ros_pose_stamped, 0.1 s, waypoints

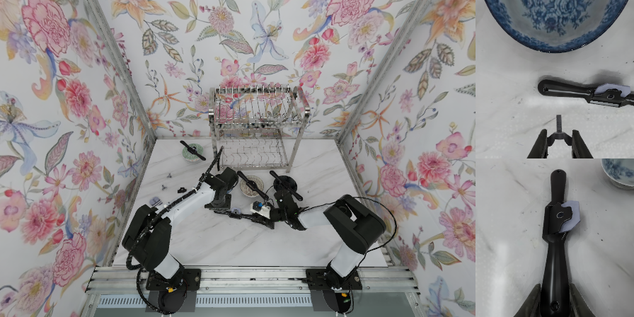R 242 -15 13, 14 80 -59, 99 -17 1, 26. L 258 141 89, 17 2 -99, -8 -100 -3, 24. Camera -113 69 887, 62 -1 -78, 0 -100 1
right_pose: {position: {x: 0.2423, y: -0.0146, z: 0.0131}, orientation: {x: -0.680, y: -0.575, z: -0.350, w: 0.291}}
right_gripper: {position: 0.0257}
left_pose: {position: {x: 0.2581, y: 0.1413, z: 0.0892}, orientation: {x: -0.996, y: 0.039, z: -0.084, w: 0.011}}
left_gripper: {position: 0.0237}

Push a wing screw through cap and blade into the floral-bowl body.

right_pose: {position: {x: 0.2416, y: -0.0153, z: 0.0131}, orientation: {x: -0.680, y: -0.576, z: -0.348, w: 0.292}}
right_gripper: {position: 0.0000}
left_pose: {position: {x: 0.2404, y: 0.0847, z: 0.0748}, orientation: {x: -0.995, y: 0.068, z: -0.060, w: -0.032}}
left_gripper: {position: 0.0115}
